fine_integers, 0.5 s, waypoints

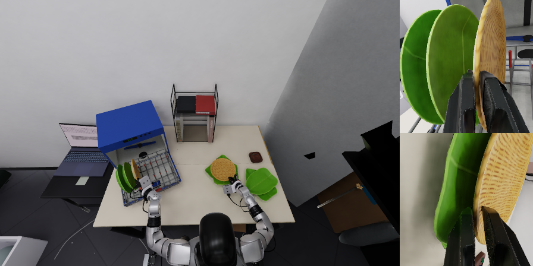R 395 -158 61, 73 27 -62, 58 24 78, 10. L 351 409 189, 68 72 -10, 69 -68 -25, 6. Camera -46 71 1051, 65 -3 -76, -4 -100 1
39538,-15792,6134,13716,20288,9558,994,35079,40922,18900,-18540,-5362,-15016,642

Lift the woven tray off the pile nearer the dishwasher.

39554,-15392,6134,13678,20445,9615,0,35071,40723,17700,-18817,-5385,-14835,2728
